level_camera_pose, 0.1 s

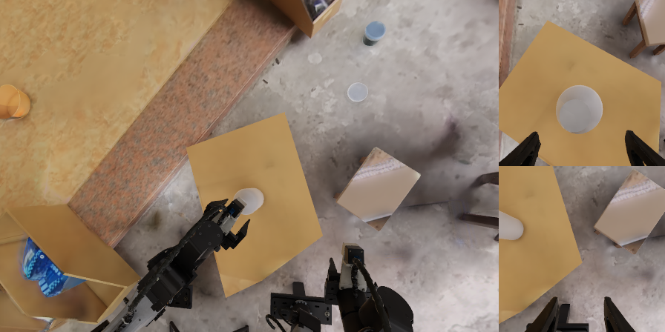R 130 602 -203, 1 90 43, 100 0 -2, 43. L -143 640 -90, 38 82 44, 75 1 -67, 82. Camera 1021, -16 99 6, 99 16 0
R533651199501590543600500498043 L464660227538582544575501433082

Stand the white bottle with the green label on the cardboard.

R533650199 L461653224538582543575500434083
